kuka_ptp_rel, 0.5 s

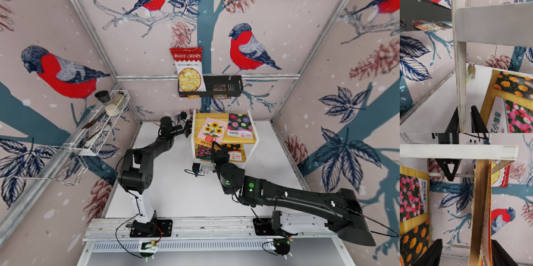R joints 70 77 57 10 55 -84, 263 -1 320, 97 24 -10, 9 4 100, 53. L joints -10 113 74 38 57 0, 484 78 244, 39 -92 -1, -92 -39 1, 12. Camera -52 63 796, 65 0 -76, -1 -100 0

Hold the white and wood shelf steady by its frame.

R: PTP_REL {A1 0.18, A2 0.18, A3 -0.73, A4 6.11, A5 0.43, A6 -4.33}
R: GRIP(35.4)
L: PTP_REL {A1 -0.06, A2 0.03, A3 -0.25, A4 0.63, A5 -0.60, A6 -0.50}
L: GRIP(0.0)
